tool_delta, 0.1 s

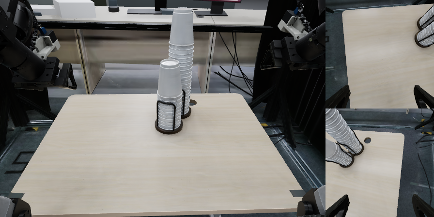R 318 243 582, -23 73 64, 97 11 22, 93. L -276 284 534, 17 79 58, 98 -11 -14, 93. Camera 533, 1 55 83, 100 -1 0

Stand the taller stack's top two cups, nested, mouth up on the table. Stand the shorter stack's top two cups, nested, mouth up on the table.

R530478514514518491500 L523529522489520503500
